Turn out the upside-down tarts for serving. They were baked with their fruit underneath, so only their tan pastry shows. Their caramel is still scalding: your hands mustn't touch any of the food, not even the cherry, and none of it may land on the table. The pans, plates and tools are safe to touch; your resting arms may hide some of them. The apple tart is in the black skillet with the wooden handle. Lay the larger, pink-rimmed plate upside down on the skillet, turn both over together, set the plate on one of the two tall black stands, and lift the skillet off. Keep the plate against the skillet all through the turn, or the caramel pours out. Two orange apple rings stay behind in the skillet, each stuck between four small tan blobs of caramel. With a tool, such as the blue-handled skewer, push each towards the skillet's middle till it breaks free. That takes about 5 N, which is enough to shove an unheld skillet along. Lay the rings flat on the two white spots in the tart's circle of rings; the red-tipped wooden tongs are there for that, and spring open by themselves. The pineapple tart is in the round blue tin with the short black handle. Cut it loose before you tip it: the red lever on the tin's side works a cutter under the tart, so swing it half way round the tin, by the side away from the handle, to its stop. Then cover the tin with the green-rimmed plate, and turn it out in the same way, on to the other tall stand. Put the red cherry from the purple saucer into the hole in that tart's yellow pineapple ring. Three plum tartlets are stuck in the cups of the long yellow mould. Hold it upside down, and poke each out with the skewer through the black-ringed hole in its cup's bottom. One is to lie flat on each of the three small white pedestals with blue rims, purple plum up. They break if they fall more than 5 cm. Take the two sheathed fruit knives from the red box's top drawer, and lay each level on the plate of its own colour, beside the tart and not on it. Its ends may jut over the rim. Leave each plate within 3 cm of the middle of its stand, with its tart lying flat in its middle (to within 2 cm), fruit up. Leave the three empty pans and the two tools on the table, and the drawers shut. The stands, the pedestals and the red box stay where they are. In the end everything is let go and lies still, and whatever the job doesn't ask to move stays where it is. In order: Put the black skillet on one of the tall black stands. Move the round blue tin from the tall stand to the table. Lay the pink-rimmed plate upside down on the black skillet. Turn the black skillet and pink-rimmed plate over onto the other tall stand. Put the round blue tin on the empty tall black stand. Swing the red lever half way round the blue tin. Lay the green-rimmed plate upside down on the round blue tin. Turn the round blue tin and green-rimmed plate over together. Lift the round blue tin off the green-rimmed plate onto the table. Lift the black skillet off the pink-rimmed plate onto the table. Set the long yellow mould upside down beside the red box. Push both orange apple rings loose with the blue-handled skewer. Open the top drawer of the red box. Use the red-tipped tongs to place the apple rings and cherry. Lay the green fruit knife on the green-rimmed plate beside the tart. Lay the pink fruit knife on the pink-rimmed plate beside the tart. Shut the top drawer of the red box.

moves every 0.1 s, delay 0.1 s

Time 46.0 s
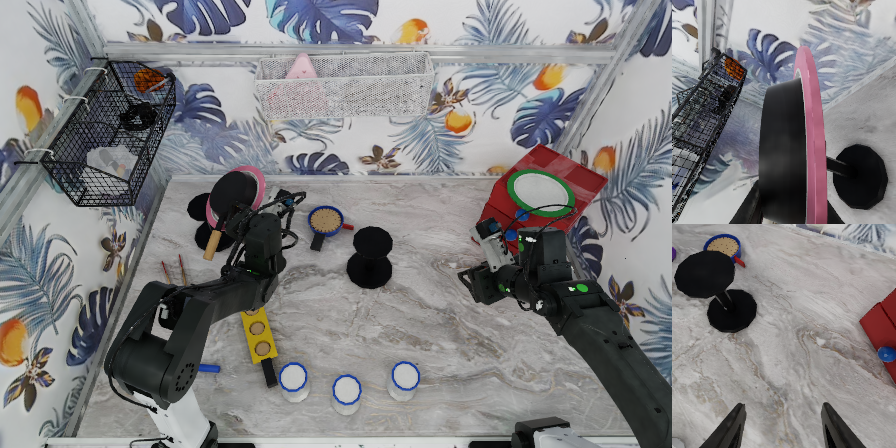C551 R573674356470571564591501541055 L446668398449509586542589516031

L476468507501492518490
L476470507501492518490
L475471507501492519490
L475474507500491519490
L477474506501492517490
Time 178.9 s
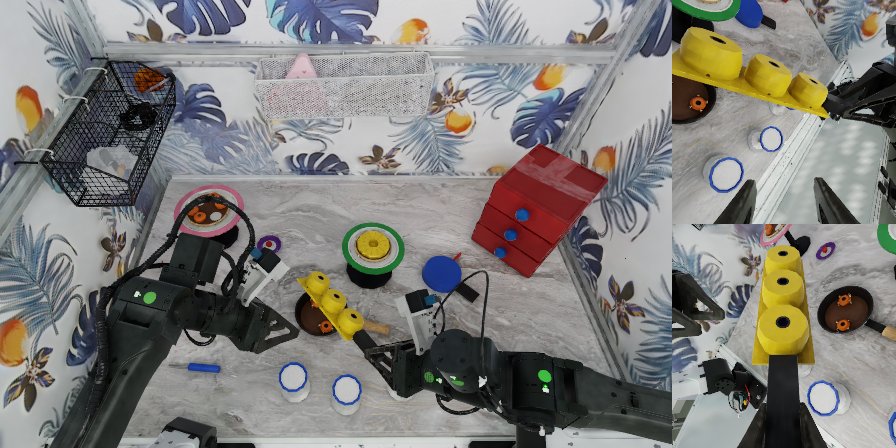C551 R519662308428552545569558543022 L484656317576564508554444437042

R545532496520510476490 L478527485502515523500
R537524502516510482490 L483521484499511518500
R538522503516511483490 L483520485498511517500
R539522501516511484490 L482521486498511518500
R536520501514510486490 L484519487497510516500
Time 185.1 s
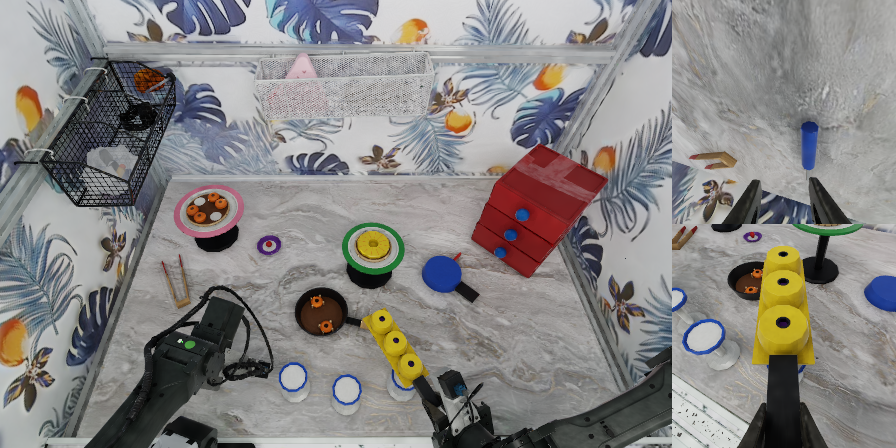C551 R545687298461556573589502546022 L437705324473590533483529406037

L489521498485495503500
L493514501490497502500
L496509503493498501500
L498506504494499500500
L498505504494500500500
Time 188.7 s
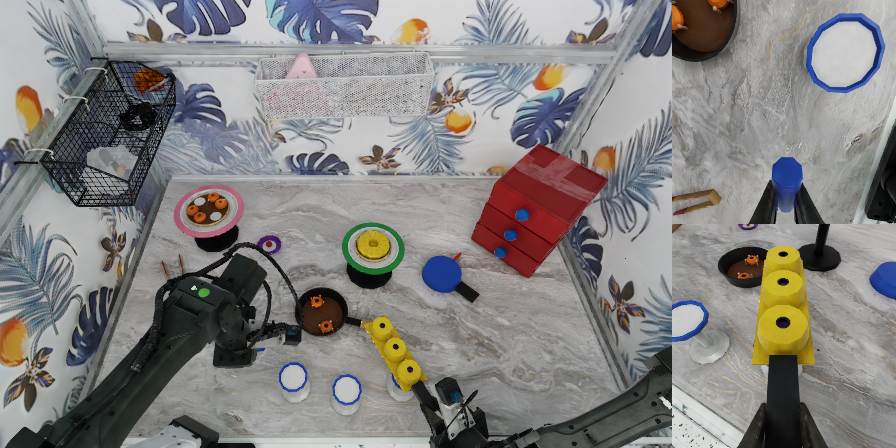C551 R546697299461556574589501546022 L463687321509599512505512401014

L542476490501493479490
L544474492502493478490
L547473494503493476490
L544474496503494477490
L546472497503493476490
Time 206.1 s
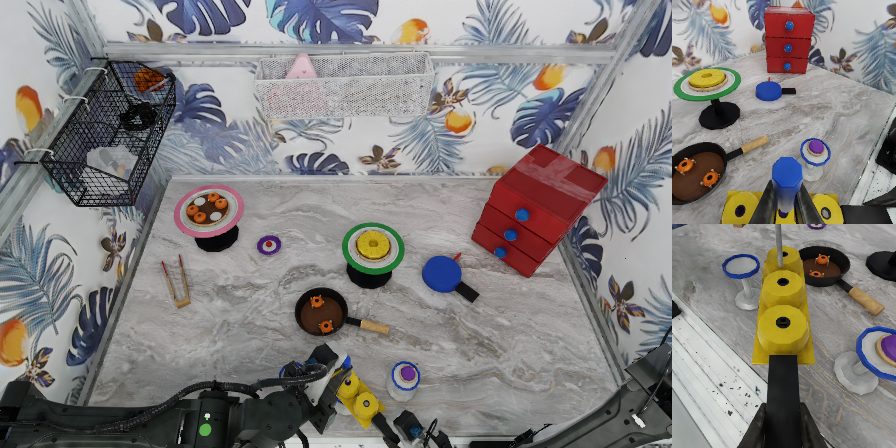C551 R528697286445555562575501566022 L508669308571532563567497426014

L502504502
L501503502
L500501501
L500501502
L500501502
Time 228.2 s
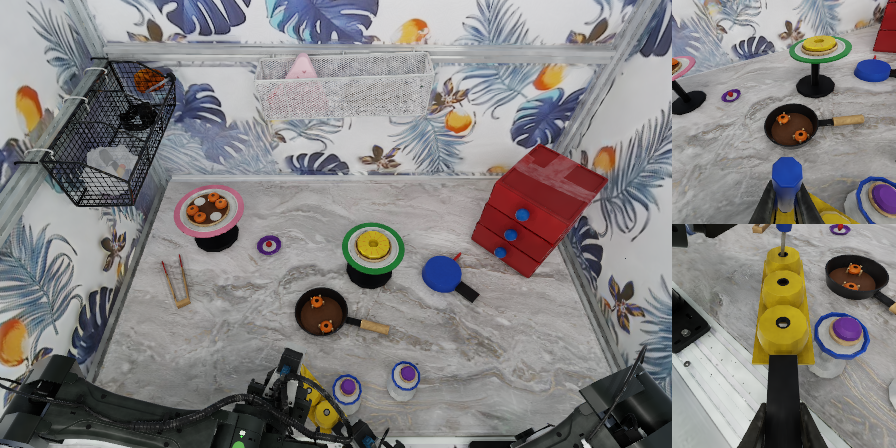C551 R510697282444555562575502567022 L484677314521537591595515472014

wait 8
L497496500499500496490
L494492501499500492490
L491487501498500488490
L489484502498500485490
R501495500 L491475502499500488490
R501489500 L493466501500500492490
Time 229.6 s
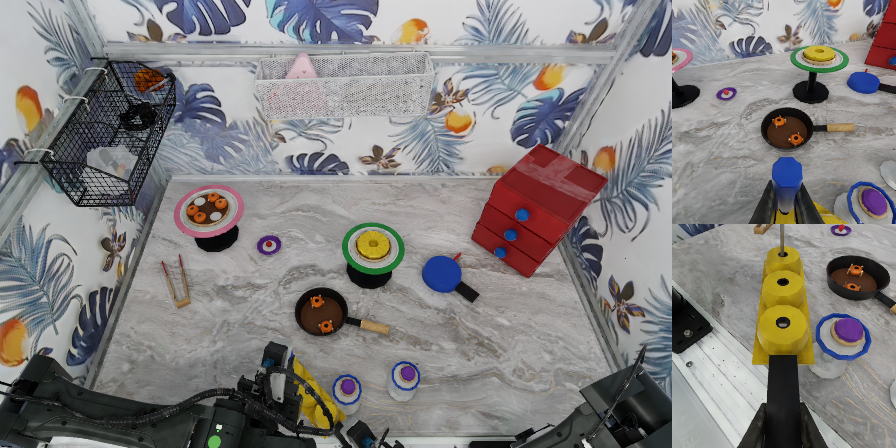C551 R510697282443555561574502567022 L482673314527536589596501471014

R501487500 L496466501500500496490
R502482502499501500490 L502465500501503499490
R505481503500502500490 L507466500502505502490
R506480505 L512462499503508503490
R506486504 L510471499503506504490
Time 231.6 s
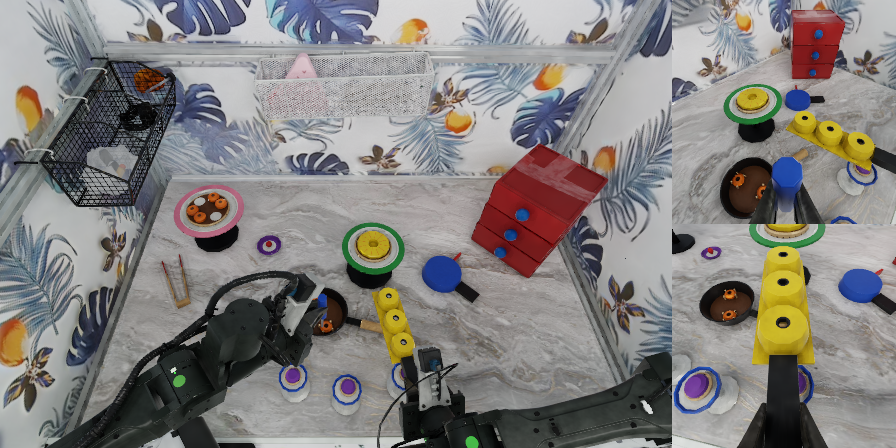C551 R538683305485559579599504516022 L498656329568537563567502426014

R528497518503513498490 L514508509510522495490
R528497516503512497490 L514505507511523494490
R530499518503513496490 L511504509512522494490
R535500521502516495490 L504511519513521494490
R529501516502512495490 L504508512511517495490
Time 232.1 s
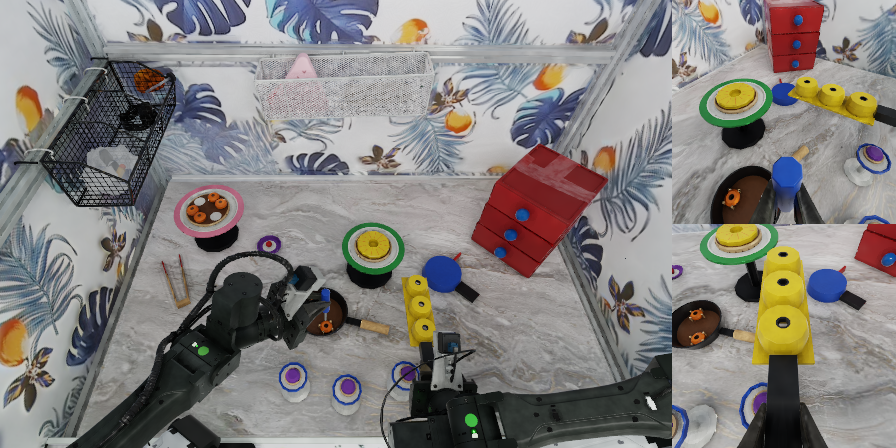C551 R546682312499559581600506497022 L498668338579538548552500414014

R534503516502515495490 L504509509512517495490
R539505520502519494490 L502506510514517495490
R535505517502516494490 L502504509513513496490
R538507516501517493490 L502500503511510497490
R539508516501518493490 L505490495511508496490
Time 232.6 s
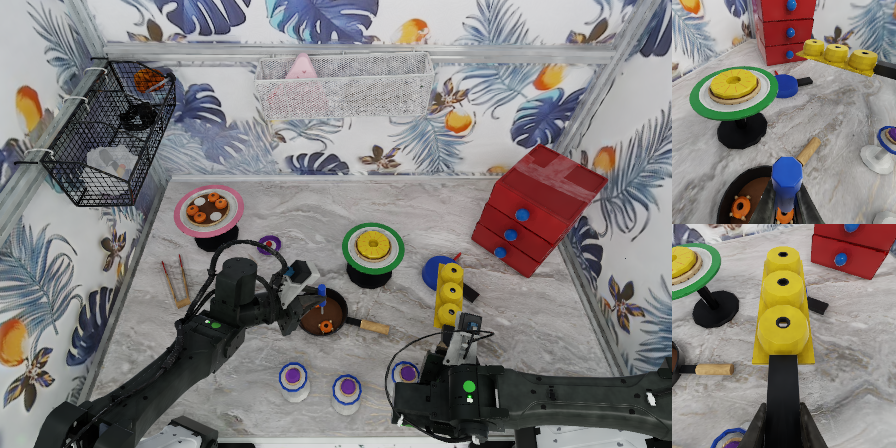C551 R555682320516559579596507475022 L497678345584537539542501409014

R545510520500523493490 L504488496510507496490
R547512521500525492490 L504491496508505497490
R543514518499524492490 L503493496507504497490
R541516516499524493490 L502494497506504498490
R538517515499524494490 L502494497506504498490
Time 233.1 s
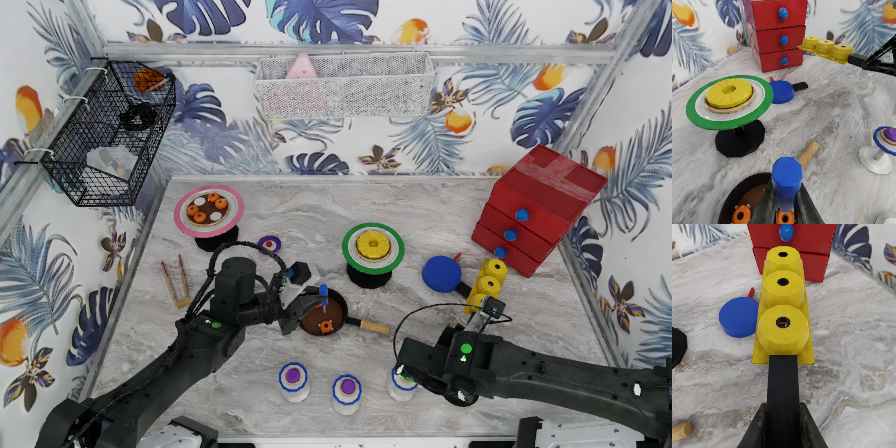C551 R569684328541558570584506445022 L498676345587534537538503408014

R537518514499524494490 L502495497506503498490
R536519512499524494490 L502495497506503498490
R534519511500524495490 L502495497506503498490
R534521512500520496490 L502495497506503498490
R535523514501516497490 L502495497506503498490
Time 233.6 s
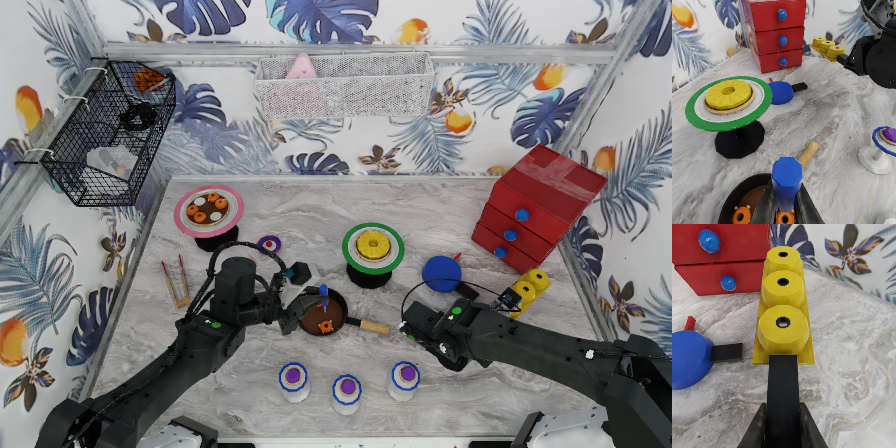C551 R583692336566557548558502418022 L498676345587534537538504407014

R530521512501511497490 L501495497506503498490
R529528508499505495490 L501496497505503498490
R526533507497500494490 L501495498504502499490
R525534506497498494490 L501496499503501499490
R517524505497497495490 L500496499503501499490
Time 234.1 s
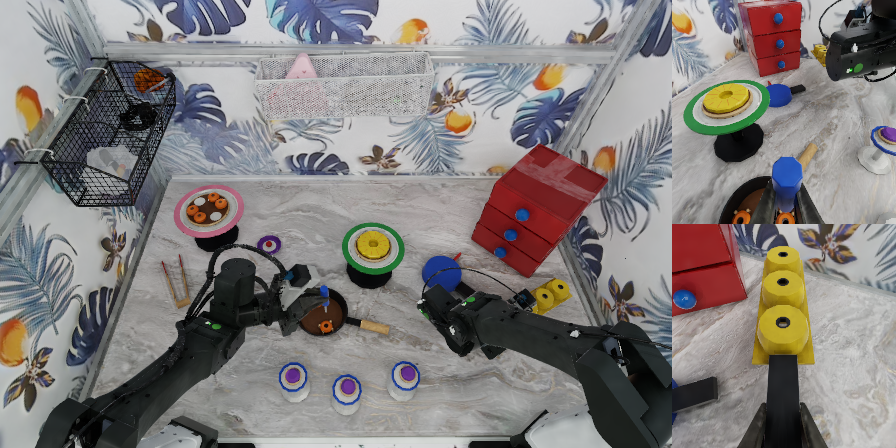C551 R593701340570558542547506412022 L498676344588532536536506407014

R510521505498497495490 L500496499
R507520503498497495490 L500497499
R509523499497498494490 L500497499
R510519496496499494490 L500497499
R509516496497499495490 L500497499
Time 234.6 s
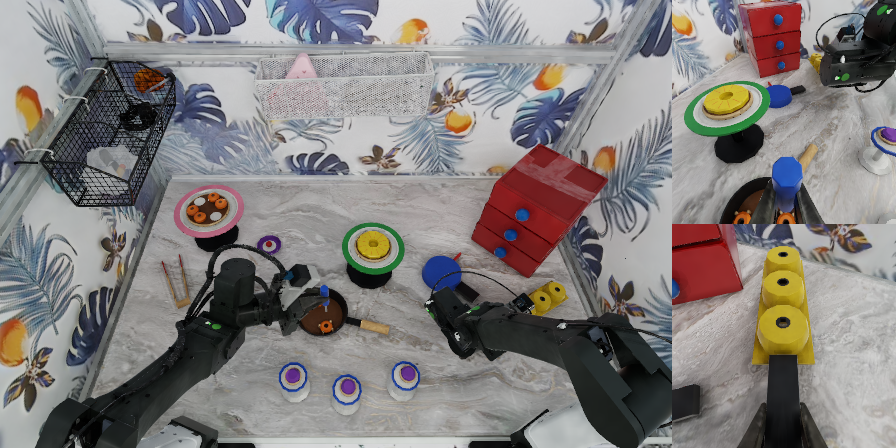C551 R595709342570557543549506413022 L498676344588531536536506407014

R508513496497499495490 L500497499
R508514494497500495490 L500498499
R508513493496500495490 L500498499
R508513492496500494490 L500498499
R509513491496500494490 L500498499
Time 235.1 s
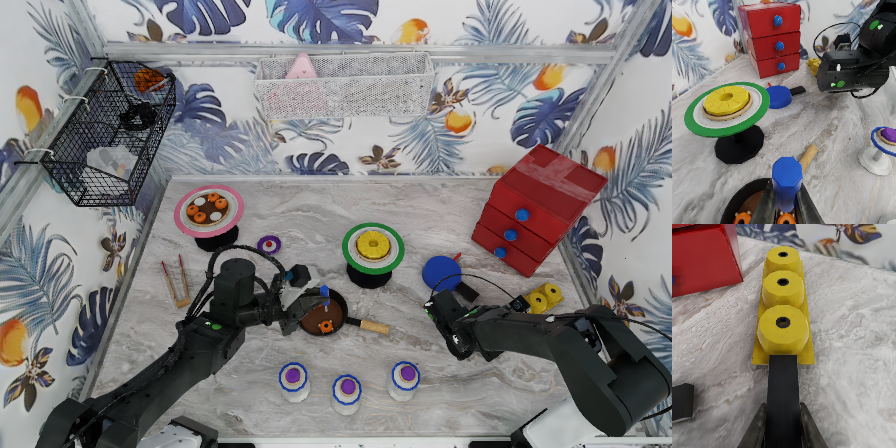C551 R595713343569557544550507413022 L498675344588531536536506407014

R509514491496500494490 L500498499
R509510491496500495490 L500498499
R509507491497500495490 L500498500
R509505491496500495490
R509505490496500494490
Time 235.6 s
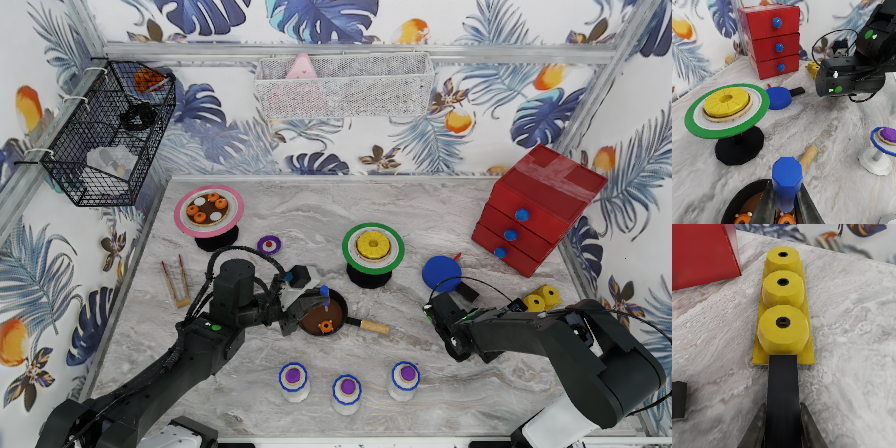C551 R595715344569557545550508413022 L498675344588530536535507407014

R509504490496500494490
R509504490495500494490
R510504490495500494490
R510504490495500494490
R509504490495500494490
R509504490495500494490
R509504490496500494490
R509504490495500494490
R509504490495500494490
R510504490496500494490
R509504490495500494490
R509504490495500494490
R509504490495500494490
R509504490495500494490
R509504490495500494490
R509504491496500495490
R507503493496500496490
R504501496498500497490
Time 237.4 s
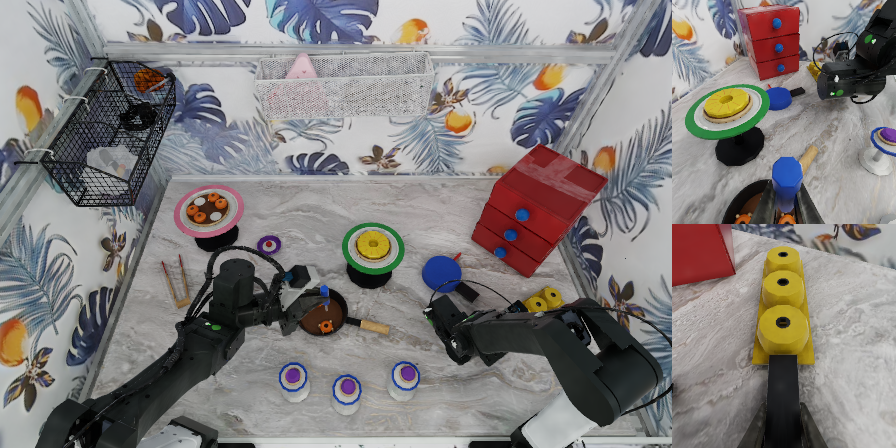C551 R597716342571556543550504413022 L498675344588530536535508407014

R503500498
R502500498
R502500498
R502500498
R501500498
R501500498499500499525
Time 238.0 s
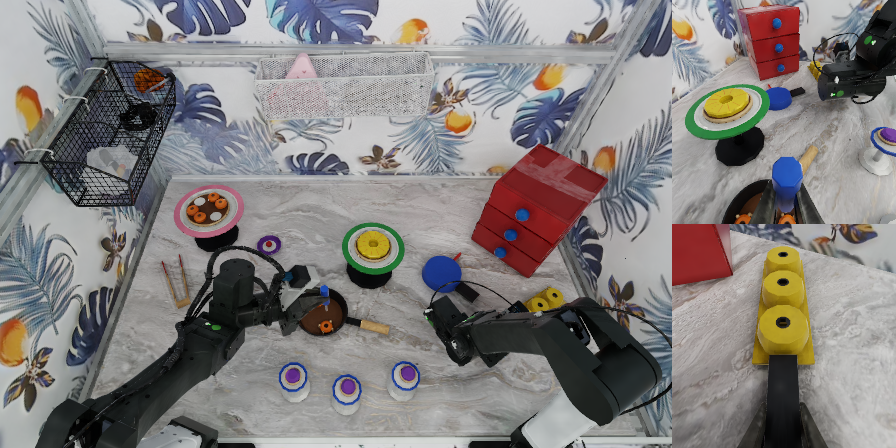C551 R597716342571555543550503413022 L498675344588530536535508407014

R502501498499500499525
R502501498499500500521
R500503497
R500503497
R499503497
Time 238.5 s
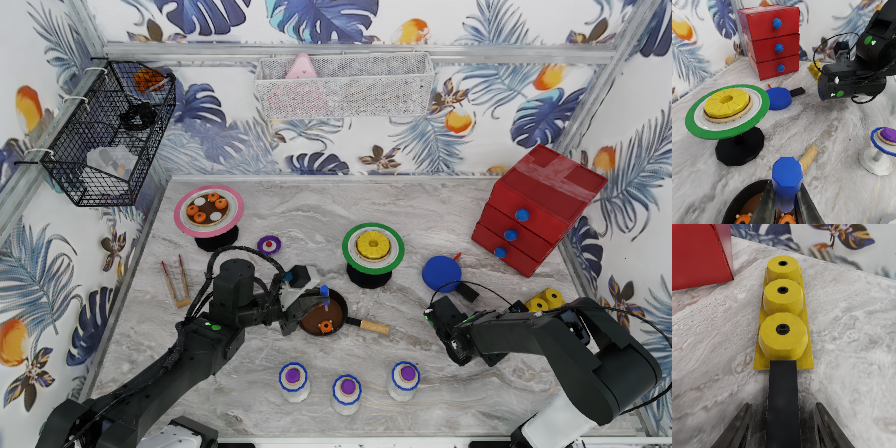C551 R598716342572554543550503413046 L498675344588530536535508407014

R494500494
R489496491
R483491488
R479486488
R474480490499497503500
R471476491499493502500
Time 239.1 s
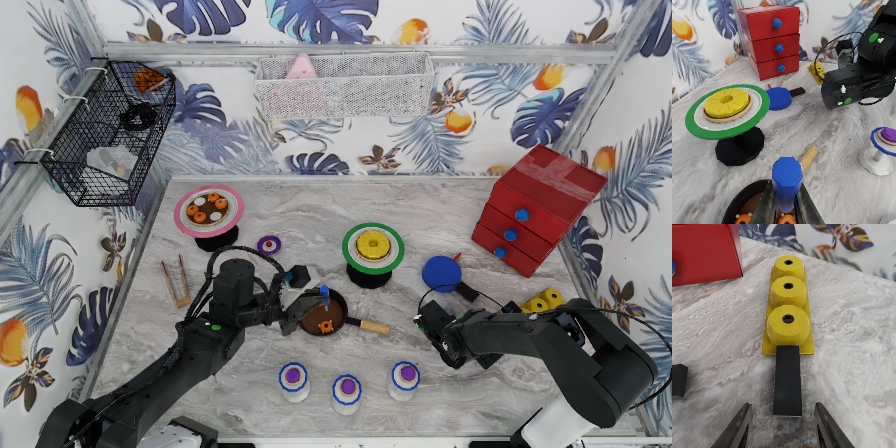C551 R591712340571553546553501415046 L498675344588530536535508407014

R471477498499487502500
R473478505499483502500
R476482509498480501500
R474484512498477500500
R472488512498474499500
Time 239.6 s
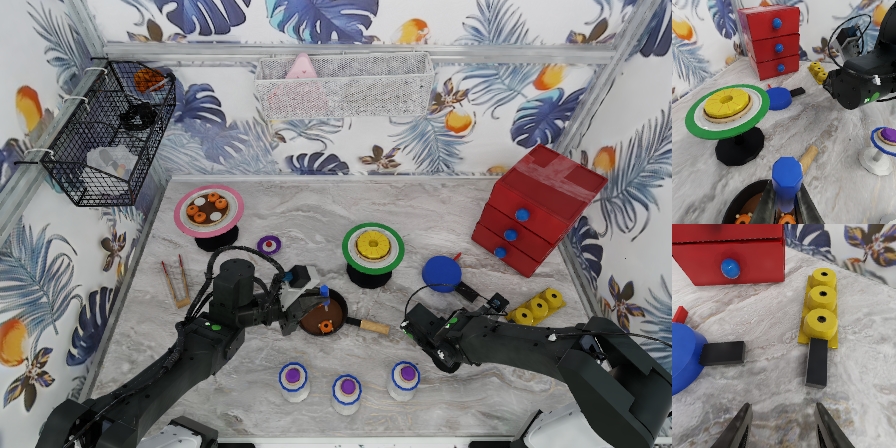C551 R581703342559553561570503429046 L498675344588530536535508407014

R471490513498473499500
R469491514499472500500
R466491515499472501500
R463492514499470503500
R461493514499469504500
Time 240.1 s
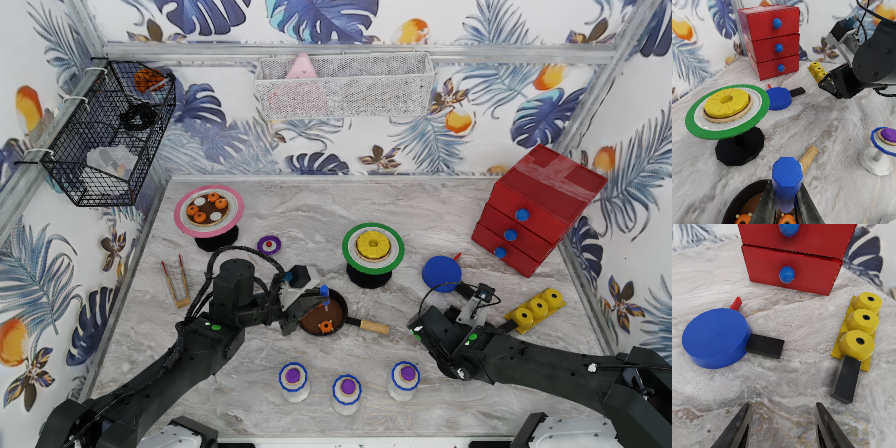C551 R576699345544551574587498450046 L498675344588530536535508407014

R460493513499468504500
R459493513500468504500
R459493512500467505500
R459492511501467505500
R459491509501467506500
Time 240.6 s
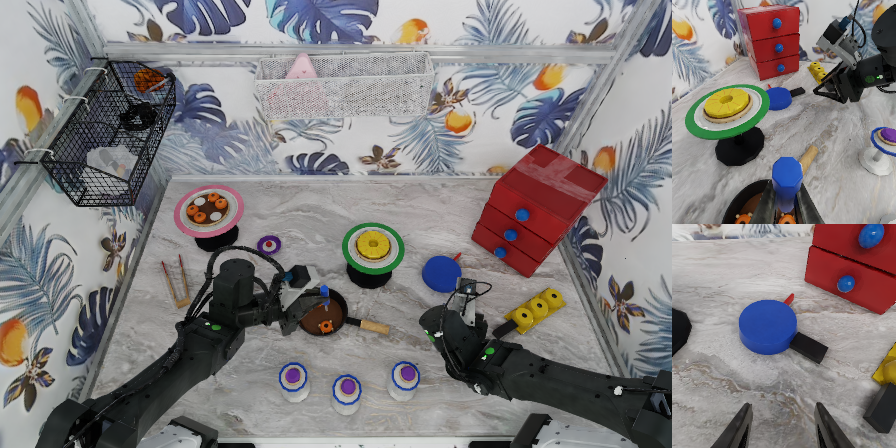C551 R567699348517553583598494484046 L498675344588530536535508407014

R457491508502466506500
R458491506502465506500
R458491505503465506500
R457490503504464506505
R456490501504464507505
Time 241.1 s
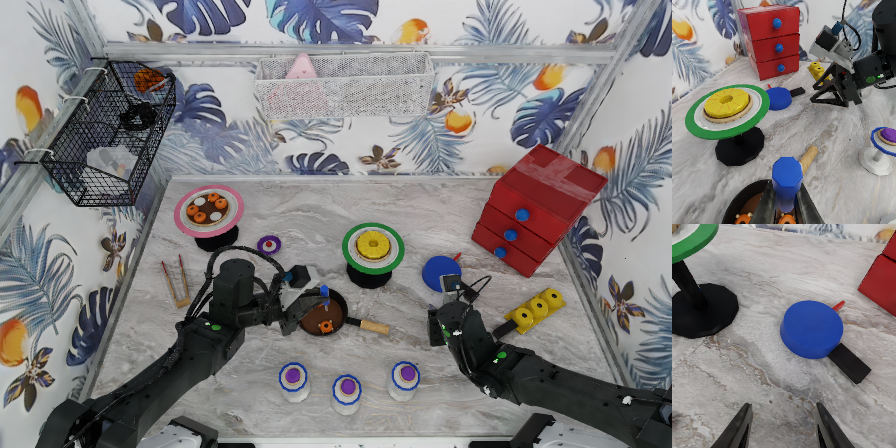C551 R561700350493556583599493512047 L498675344588530536535508407014

R457490499504463507500
R457490498505463507500
R458493495505463507500
R459495493504463506500
R460495491504463506500
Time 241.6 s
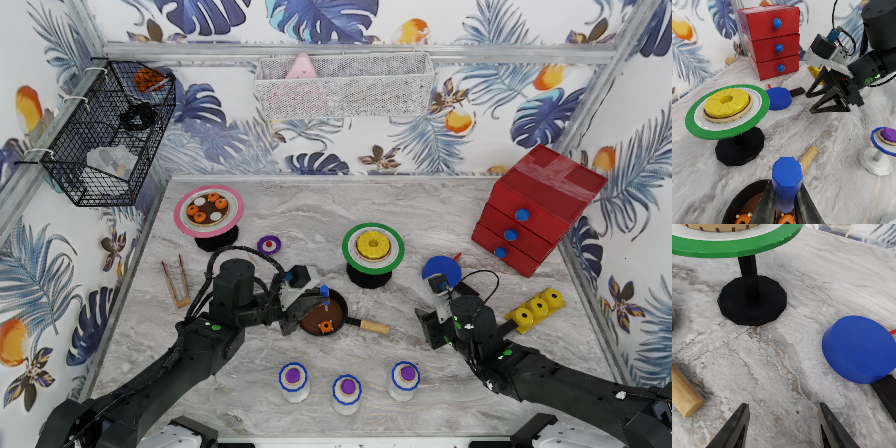C551 R553703350465557574588494547050 L498675344588530536535508407014

R460494490505462507500
R460494488506462507500
R461493487506462508500
R463492487506463508500
R466490488507466509500
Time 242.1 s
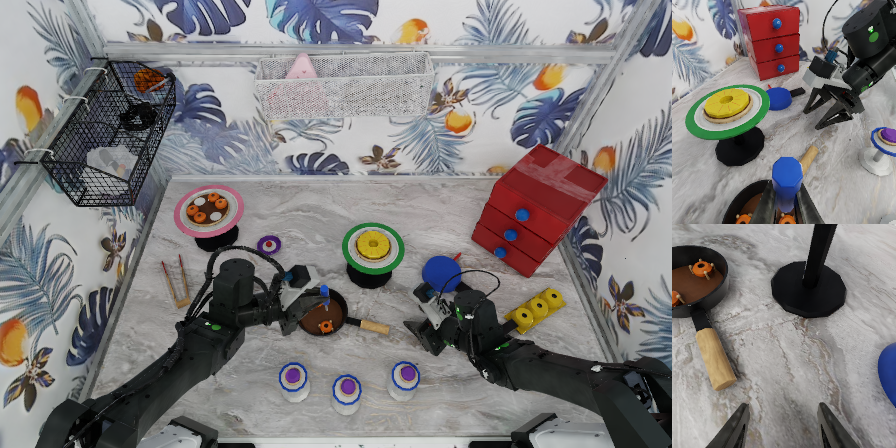C551 R547709348445560557570496572050 L498675344588530536535508407014

R468485490508470509500
R471482492508475510500
R474482494508478510500
R478484495507481509500
R479485494506482509500
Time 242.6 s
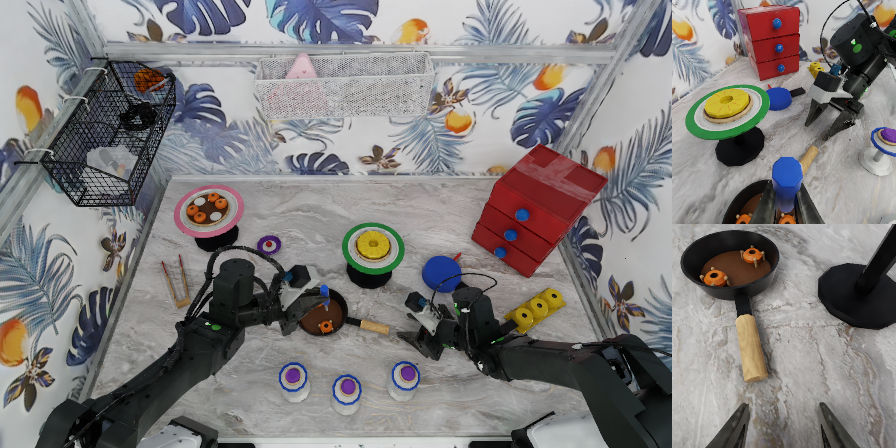C551 R542712345432560543551497586050 L498675344588530536535508407014

R480485494506482509500
R481484496505484509500
R483483497505487509500
R484481498505489509500
R486482499504491509500
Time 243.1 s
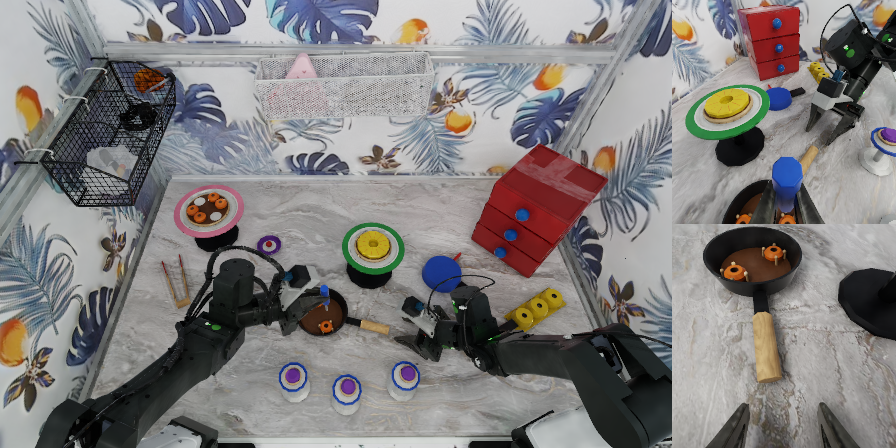C551 R540713343428559536542496591050 L498675344588530536535508407014

R486482499504491509500
R487482500504492508500
R487482500504492508500
R487482500504493508500
R487483499503493508500
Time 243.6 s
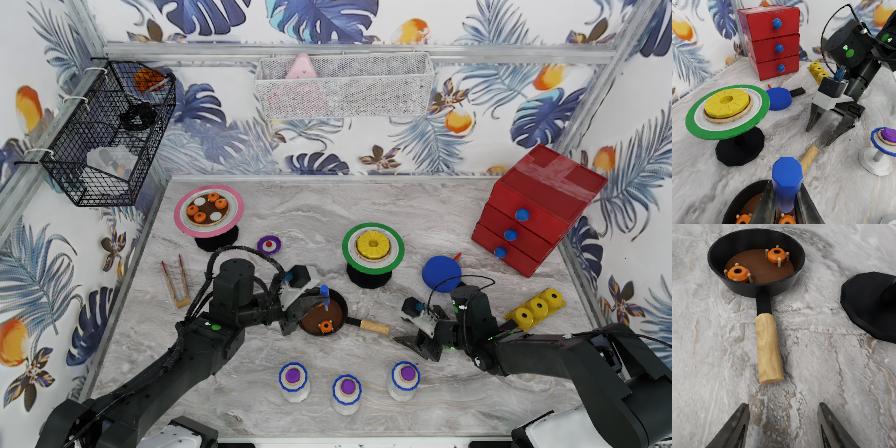C551 R540713343427559535541496591050 L498675344588530536535508407014

R487483499503493508500
R487483499503493508500
R487483499503493508500
R487483499503493508500
R488484499503493508500
R491487498502494507500
R493492498501496505500
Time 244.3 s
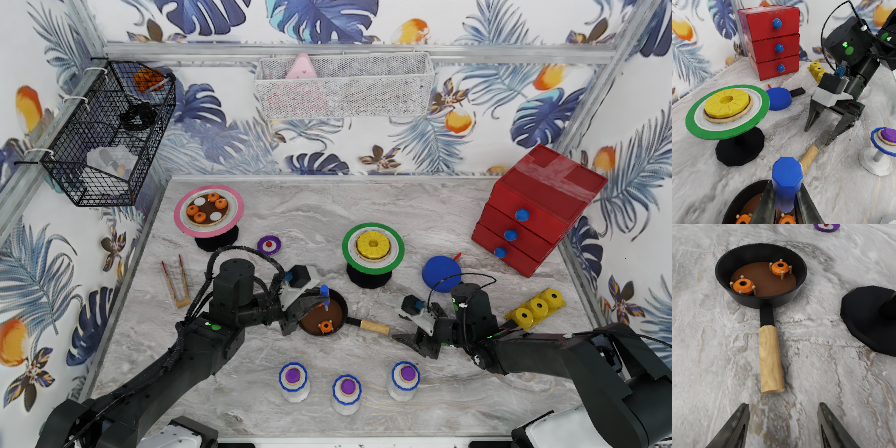C551 R538710344423554534538495593050 L498675344588530536535508407014

R495495497501497503500
R496496498500497503500
R497497497500498502500
R497497497500498502500
R497498497500498502500
R498497498
R498498498
R498498497
R497498497499498502500
R498498497499498502500
R490503499498496501500
R483507500496494500500
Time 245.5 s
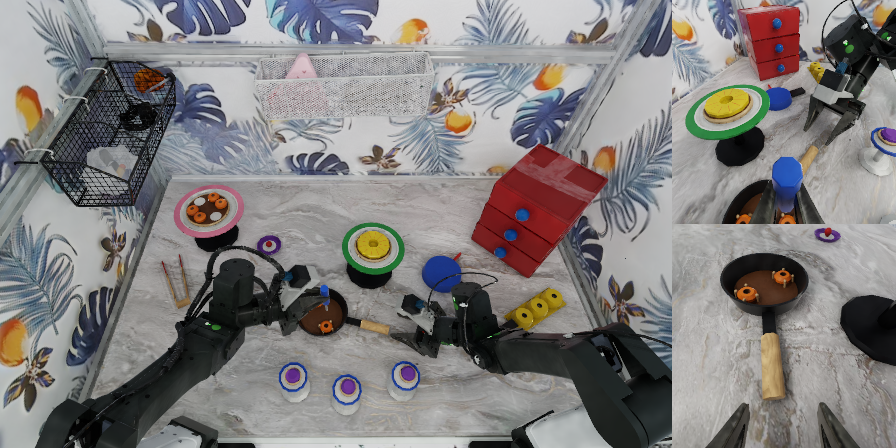C551 R537710344422553534537495593050 L498675344588530536535508407014

R480510501495493500500
R485506498497494501500
R488506496497495501500
R489506496497495501500
R487505497497495501500
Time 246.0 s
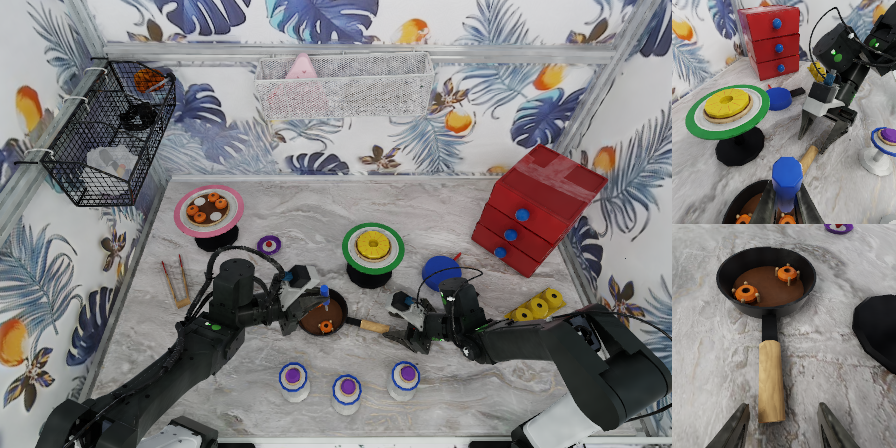C551 R533713346422556528533498594050 L498675344588530536535508407014

R487504498497495501500
R490502496498496501500
R491504495497496501500
R491505495497496501500
R490506496496495500500
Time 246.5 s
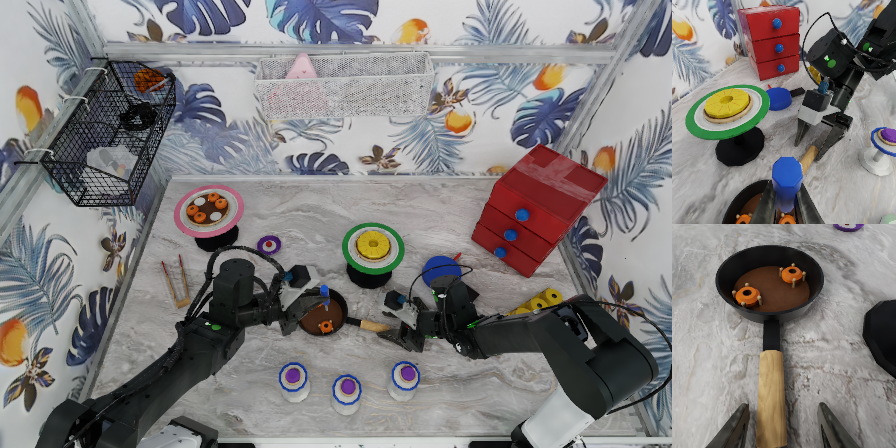C551 R530715347422557526531499595050 L498675344588530536535508407014

R492504496497496501500
R494502494498496501500
R497503491497497501500
R497503491497497501500
R497503491497497501500
R497503491497497501500
R497503491497497501500
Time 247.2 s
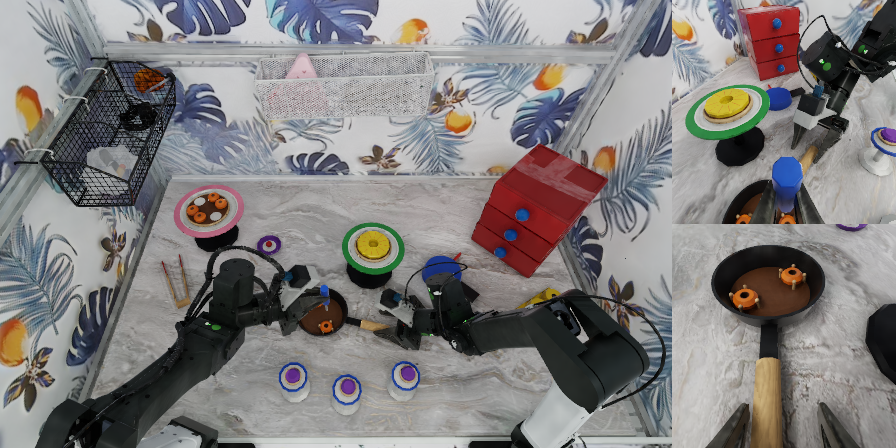C551 R528715348422557525530499596050 L498675344588530536535508407014

R498503492497497501500
R499503494
R500503496
R501503497
R501503498
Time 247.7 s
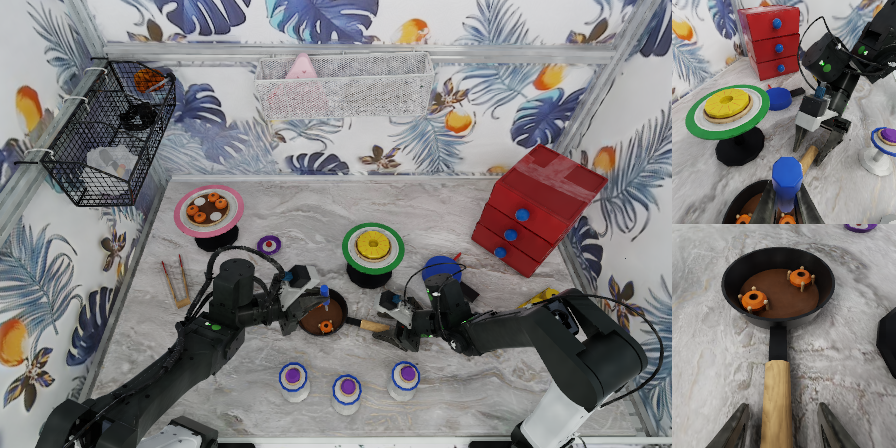C551 R527715347420556522527501596050 L498675344588530536535508407014

R501502498
R501502498
R501502498
R501502498
R501502498
R501502498
R501502498
R501502498
R501502498
R501502498
R501502499
R501502499
R501502499
R501501499
hold
R501501499500500499460
R501501499500500499460
R501500500500500499469
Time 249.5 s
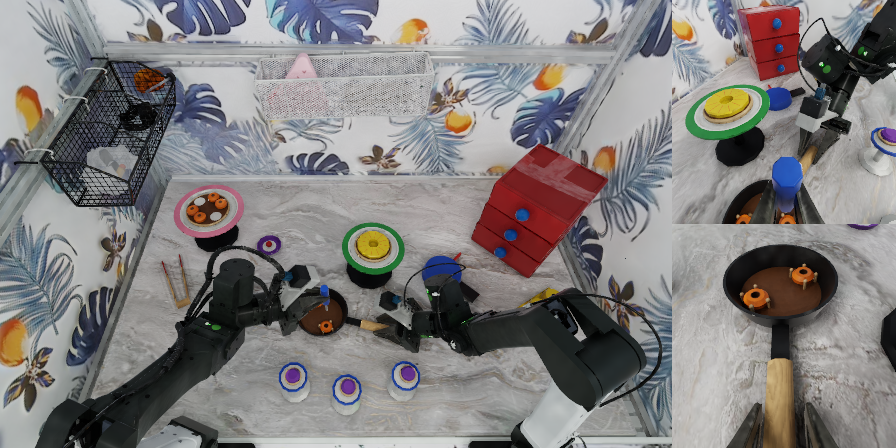C551 R527716346420556521527502596026 L498675344588530536535508407014

R501500500500501499481
R501500500500501499481
R501500500500501500481
L500511500
L499520501
L499521500
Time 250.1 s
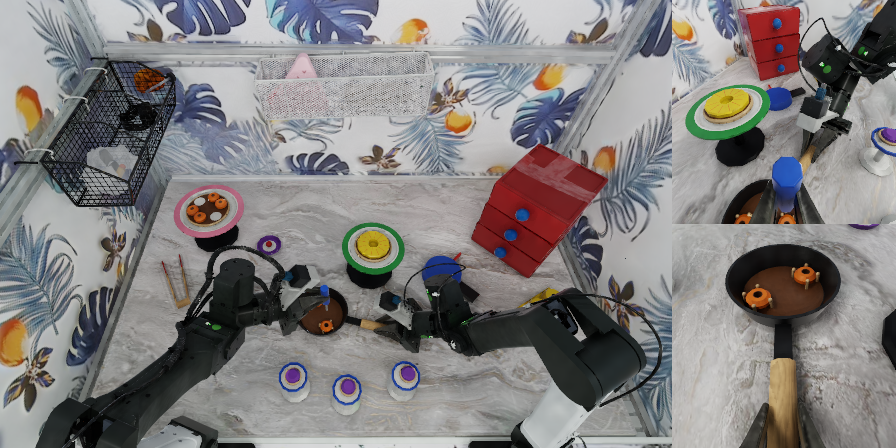C551 R527716346420556521527502596020 L498676344588530536535508407014

L499523499
L499517499
L499516500
L499515499
L499510499
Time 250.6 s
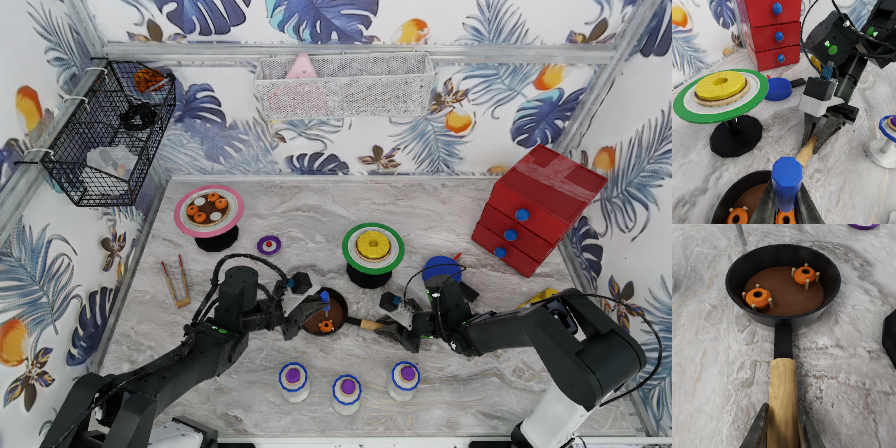C551 R527716346420556521527502596020 L498683345588531536535506407014

L499509498
L499510497
L499513497
L499514497
L499511497
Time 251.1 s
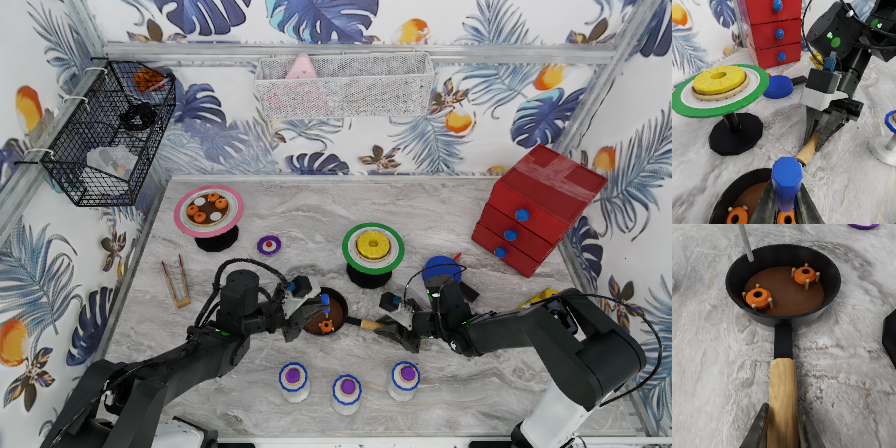C551 R527716346420556521527502596020 L498687346588531536536507407014

L499507497
L499505496
L499505496
L498506496
L498506496
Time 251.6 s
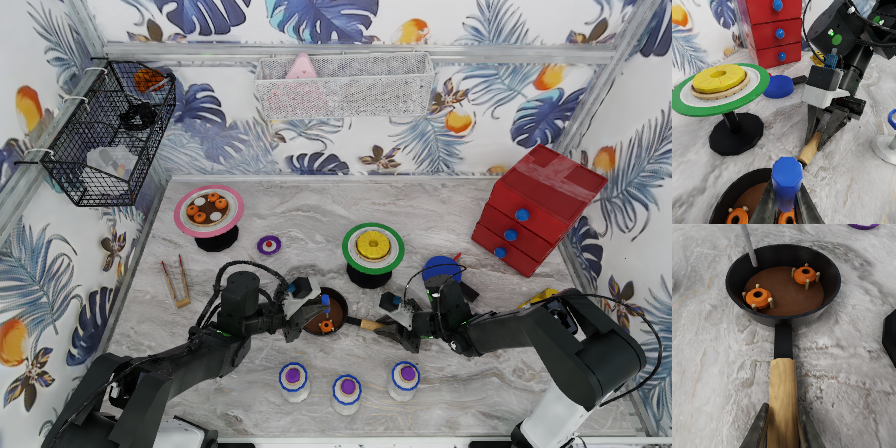C551 R527716346420556521527502596020 L498687346588530536536508407014

L498507495
L499507495
L499507495
L499507495
L499507495
L499507495
L499505496
L499502498
hold
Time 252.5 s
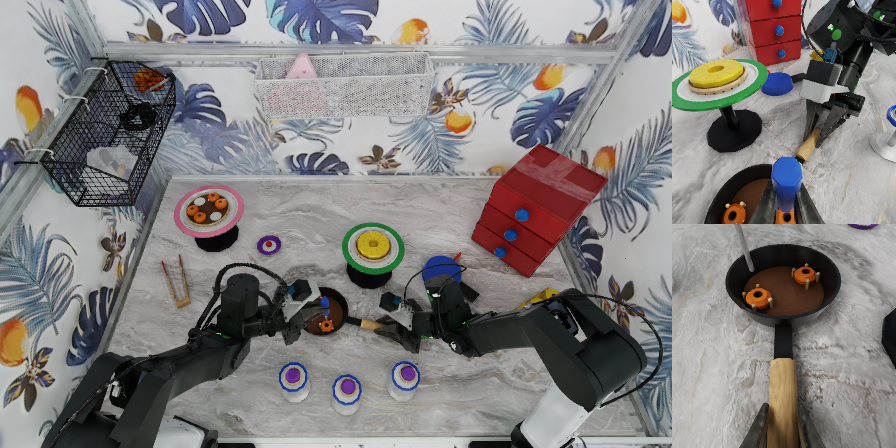C551 R527716346420556521527502596020 L498688345588530536536507407014

hold
hold
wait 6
L501504501498500501490
L501507502497500501490
L501509503496500502490
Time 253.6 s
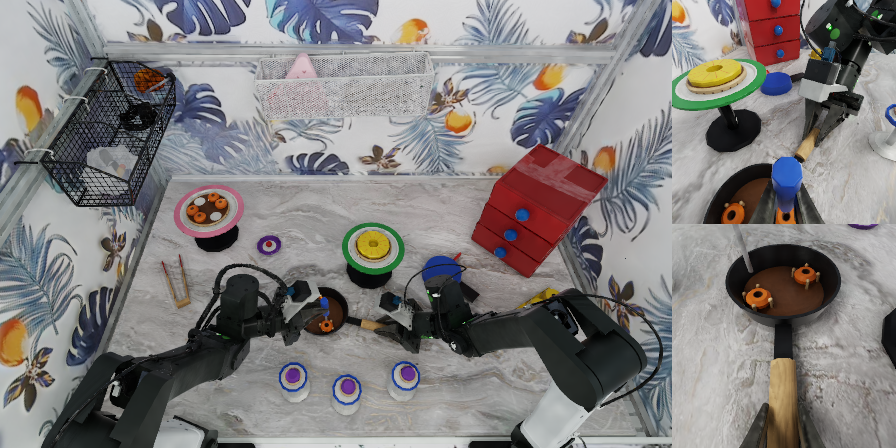C551 R527716346420556521527502596020 L498689345588530536535507407014

L501508504496500502490
L501506505497500501490
L502505506497499501490
L502504507
L502499507
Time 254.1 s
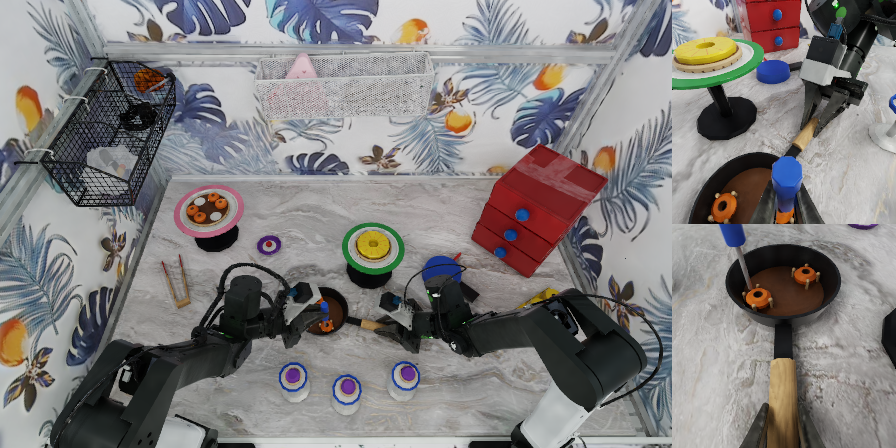C551 R527716346420556521527502596020 L498694345588535534535502406014

L502496507
L502493506
L502493506
L502494506
L502495505
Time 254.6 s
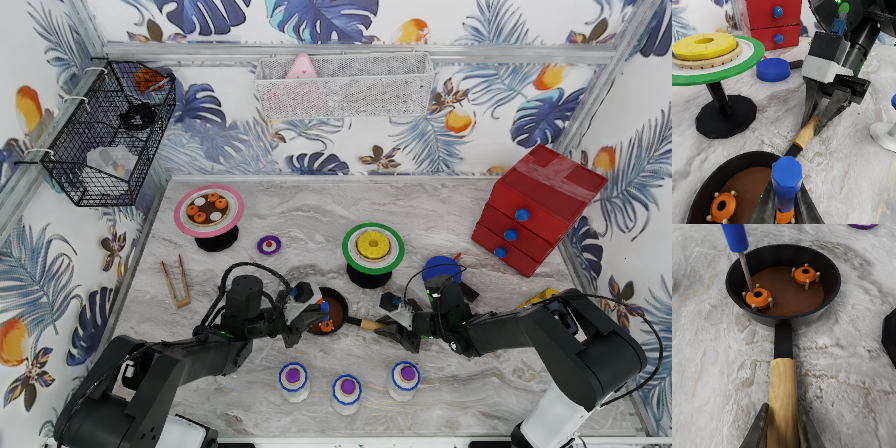C551 R527716346420556521527502596020 L498695345588535534535502406014

L502495505
L501496504
L501496504
L501496504
L501496504
L501496504
L501496504
L501496504
L501497503
L500499502
hold
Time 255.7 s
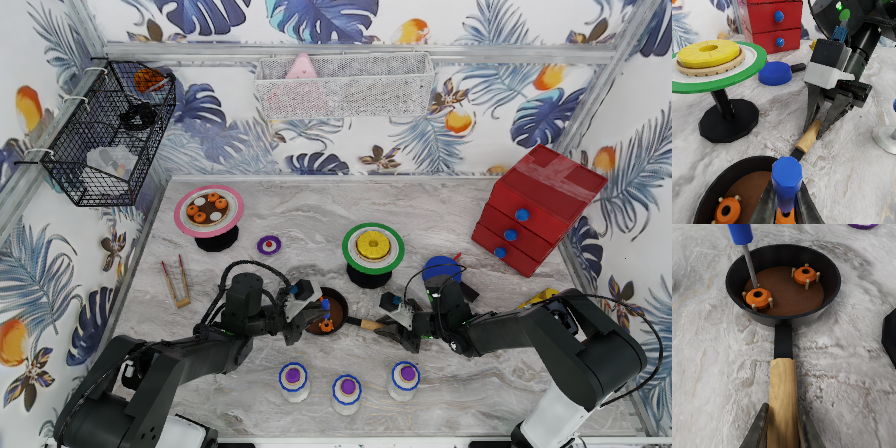C551 R527716346420556521527502596020 L498693346588534534535503406014

hold
L501503501498500501490
L501506502497500501490
L501509503496500502490
L501513501494500502490
L501513501494500502490
L501513500495500502490
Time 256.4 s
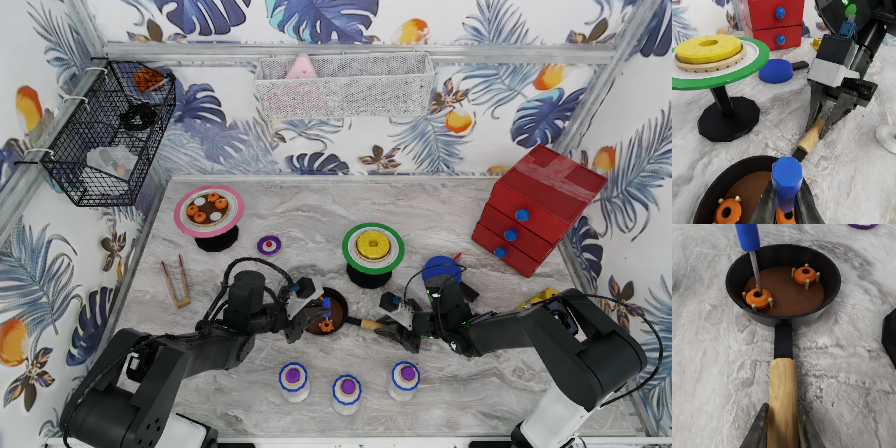C551 R527716346420556521527502596020 L499695347587535533535502406014

L500510499496500501490
L500510497496500502490
L499510496496500502490
L499510496495500502490
L499510496495499502490
